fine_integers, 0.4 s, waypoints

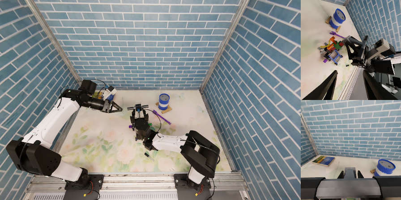R 357 9 236, 99 16 -1, 16 -99 -1, 32. L 312 112 277, 8 -84 -53, -50 -50 71, 58. Camera -53 -58 801, 64 -1 -77, -1 -100 1
35715,898,23573,-21487,-1648,-21170,3218,31247,11190,27737,20971,-5114,3853,5759

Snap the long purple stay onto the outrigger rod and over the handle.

32944,-905,23147,-22080,-2367,-20903,3153,32073,11149,26748,20959,-5196,3884,5836
